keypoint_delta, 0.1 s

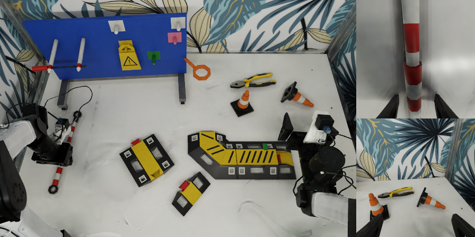R 342 701 374, 8 8 99, 100 2 -8, 91. L -398 848 305, 0 100 1, 99 0 -12, 46. Camera 861, -2 88 48, 100 2 0

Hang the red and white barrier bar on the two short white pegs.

R500500500 L499501499457500502543500492
